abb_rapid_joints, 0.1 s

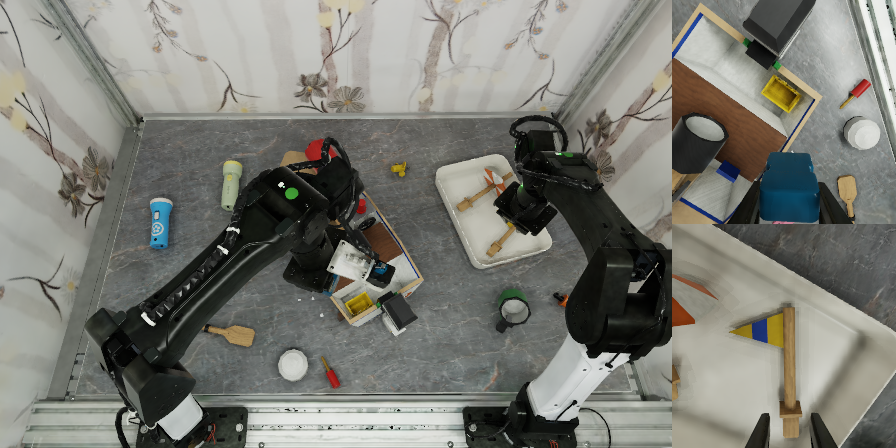R joints -2 110 90 -59 10 43, 392 -349 79, 11 -17 -98, -73 -69 4, 26. L joints -43 103 107 -88 14 70, 228 46 212, -10 -22 -97, -91 42 0, 39. Camera 2 36 858, 45 0 -89, 0 -100 0
T_ROB_R: MoveAbsJ [-2.5,110.0,89.8,-58.6,10.2,43.3], vmax, fine, tool0;
T_ROB_R: g_MoveTo 26.0;
T_ROB_L: MoveAbsJ [-43.2,102.8,106.6,-88.0,13.7,70.1], vmax, fine, tool0;
T_ROB_L: g_MoveTo 39.2;

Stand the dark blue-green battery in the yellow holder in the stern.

T_ROB_R: g_MoveTo 26.7;
T_ROB_L: MoveAbsJ [-45.8,107.5,110.2,-89.4,15.8,82.9], vmax, fine, tool0;
T_ROB_L: g_MoveTo 0.0;
